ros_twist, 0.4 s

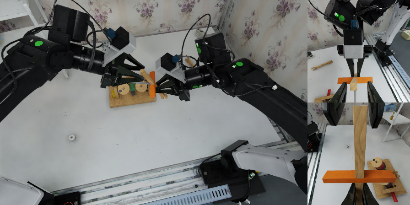R 227 -94 241, 22 88 -43, 98 -20 8, 10. L 225 -44 323, -17 -91 -38, -97 22 -8, 33. Camera -115 -8 712, 52 -12 -84, -21 -98 0

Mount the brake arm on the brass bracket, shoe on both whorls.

right_twist: {linear: {x: 0.000, y: 0.000, z: 0.000}, angular: {x: 0.00, y: 0.00, z: 0.00}}
right_gripper: {position: 0.000}
left_twist: {linear: {x: -0.004, y: -0.022, z: -0.010}, angular: {x: 0.00, y: 0.00, z: 0.00}}
left_gripper: {position: 0.031}
